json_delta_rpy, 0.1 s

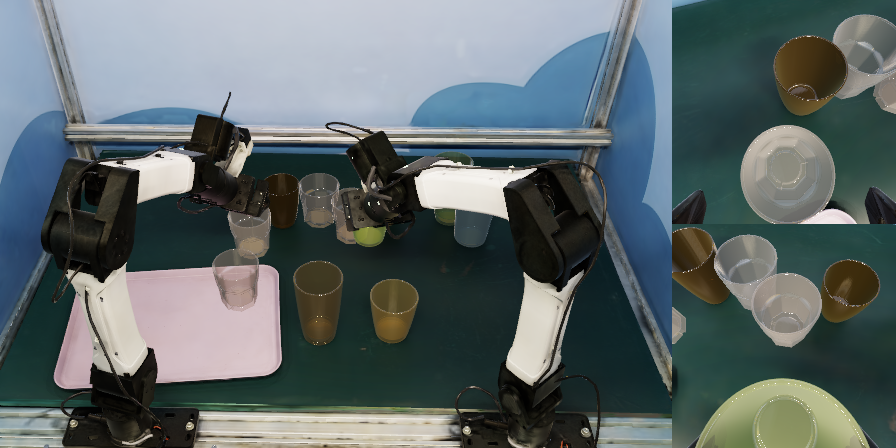R 358 -66 160, 66 17 -73, 25 -97 0, 72. L 416 175 145, 63 -23 -74, -33 -95 1, 97. Camera -622 -20 963, 76 1 -65, 2 -100 0

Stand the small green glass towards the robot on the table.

{"right": {"position": {"x": -12.4, "y": -25.1, "z": -3.6}, "rotation": {"roll": 0.1, "pitch": 0.2, "yaw": -0.7}, "grip": 0.67}, "left": {"position": {"x": -0.2, "y": -0.5, "z": -1.0}, "rotation": {"roll": 0.0, "pitch": 0.1, "yaw": 0.0}}}
